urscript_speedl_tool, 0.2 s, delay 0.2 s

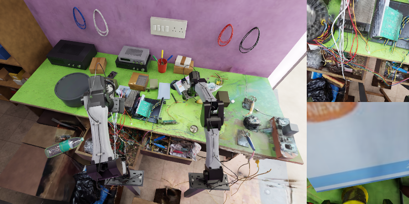R 226 951 695, -13 95 30, 90 -1 43, 54. L -210 681 441, 3 89 45, 100 -2 -3, 92. Camera 983, -1 82 57, 100 2 0

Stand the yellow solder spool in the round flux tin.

speedl(in_tool([0.000, 0.000, 0.000, 0.00, 0.00, 0.00]), a=5) # right
rq_move(116) # right
speedl(in_tool([0.000, 0.000, 0.000, 0.00, 0.00, 0.00]), a=5) # left
rq_move(0) # left
